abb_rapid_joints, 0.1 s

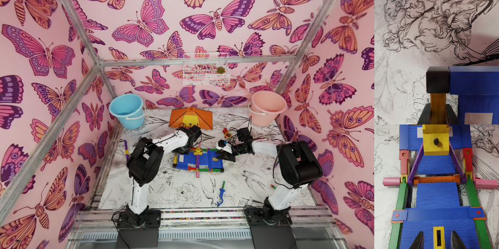R joints 13 101 49 -17 -51 -63, 298 -102 72, 5 82 -58, 100 -7 0, 26. L joints -39 115 83 -57 -28 -32, 340 137 68, 30 37 -88, -4 -92 -40, 14. Camera -118 65 872, 63 0 -78, -2 -100 -2
T_ROB_R: MoveAbsJ [12.9,101.0,49.5,-17.0,-51.2,-63.4], vmax, fine, tool0;
T_ROB_R: g_MoveTo 26.3;
T_ROB_L: MoveAbsJ [-39.2,114.9,82.6,-57.5,-28.4,-32.0], vmax, fine, tool0;
T_ROB_L: g_MoveTo 13.9;

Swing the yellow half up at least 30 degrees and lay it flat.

T_ROB_R: g_MoveTo 26.4;
T_ROB_L: MoveAbsJ [-34.5,111.3,73.7,-43.8,-17.9,-26.2], vmax, fine, tool0;
T_ROB_L: g_MoveTo 0.0;
